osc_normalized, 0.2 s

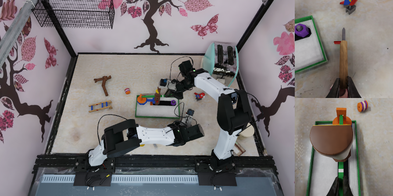R 354 -70 104, -1 62 -79, 100 -3 -3, 8. L 197 -165 56, 63 -32 -71, -42 -91 4, 13. Camera -120 42 918, 49 0 -87, 0 -100 0

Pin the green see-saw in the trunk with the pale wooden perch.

[0.000, 0.000, 0.000, 0.000, 0.000, 0.000, 1.00, -0.017, 0.176, 0.030, -0.028, 0.023, 0.099, 1.00]
